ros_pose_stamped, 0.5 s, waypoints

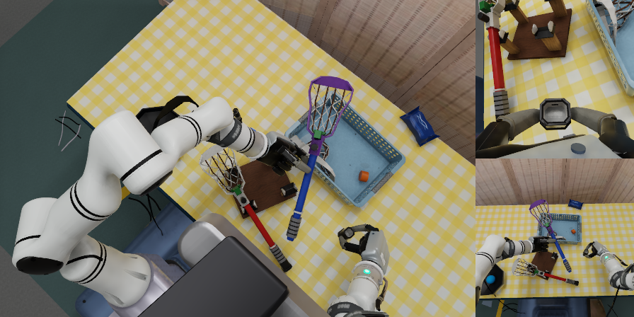R 421 -206 136, -9 71 -70, 90 -24 -36, 28, tips -10 75 128, -9 127 135, -15 89 80, -33 88 75, -52 93 72. L 453 -26 260, 8 -100 4, 47 1 -88, 20, tips -7 80 128, -5 125 136, 5 90 80, 22 91 75, 41 97 72. Camera 210 -18 1110, 17 16 -97, 67 -74 0
right_pose: {position: {x: 0.4210, y: -0.2055, z: 0.1357}, orientation: {x: -0.768, y: -0.509, z: -0.173, w: 0.349}}
right_gripper: {position: 0.0280}
right_thumb: {thumb_x: -0.0103, thumb_y: 0.0749, thumb_z: 0.1282}
right_index: {index_x: -0.0088, index_y: 0.1266, index_z: 0.1351}
right_middle: {middle_x: -0.0155, middle_y: 0.0887, middle_z: 0.0804}
right_ring: {ring_x: -0.0333, ring_y: 0.0879, ring_z: 0.0754}
right_little: {little_x: -0.0524, little_y: 0.0933, little_z: 0.0722}
left_pose: {position: {x: 0.4530, y: -0.0261, z: 0.2599}, orientation: {x: 0.139, y: 0.680, z: -0.691, w: 0.202}}
left_gripper: {position: 0.0204}
left_thumb: {thumb_x: -0.0067, thumb_y: 0.0797, thumb_z: 0.1276}
left_index: {index_x: -0.0048, index_y: 0.1250, index_z: 0.1358}
left_middle: {middle_x: 0.0046, middle_y: 0.0903, middle_z: 0.0800}
left_ring: {ring_x: 0.0224, ring_y: 0.0912, ring_z: 0.0752}
left_little: {little_x: 0.0410, little_y: 0.0973, little_z: 0.0723}

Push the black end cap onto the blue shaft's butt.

right_pose: {position: {x: 0.3367, y: -0.1726, z: 0.1995}, orientation: {x: -0.722, y: -0.527, z: 0.068, w: 0.444}}
right_gripper: {position: 0.0000}
right_ring: {ring_x: -0.0333, ring_y: 0.0879, ring_z: 0.0753}
left_pose: {position: {x: 0.4526, y: -0.0264, z: 0.2599}, orientation: {x: 0.139, y: 0.680, z: -0.691, w: 0.202}}
left_gripper: {position: 0.0000}
left_thumb: {thumb_x: -0.0068, thumb_y: 0.0793, thumb_z: 0.1277}
left_index: {index_x: -0.0048, index_y: 0.1242, index_z: 0.1355}
